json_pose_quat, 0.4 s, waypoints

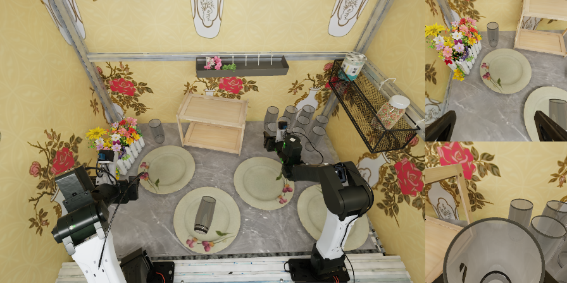R 527 -215 156, 98 15 -16, 15 -99 -1, 64. L 203 337 320, 79 -2 -61, -3 -100 0, 90. Camera -125 61 887, 64 0 -77, -2 -100 -1
{"right": {"position": [0.527, -0.215, 0.156], "rotation": [0.052, -0.761, -0.053, -0.644], "gripper": 0.064}, "left": {"position": [0.203, 0.337, 0.320], "rotation": [0.008, 0.897, -0.012, 0.442], "gripper": 0.090}}

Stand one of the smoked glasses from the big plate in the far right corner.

{"right": {"position": [0.553, -0.252, 0.126], "rotation": [0.006, -0.771, -0.009, -0.636], "gripper": 0.023}, "left": {"position": [0.203, 0.337, 0.319], "rotation": [0.009, 0.897, -0.014, 0.442]}}
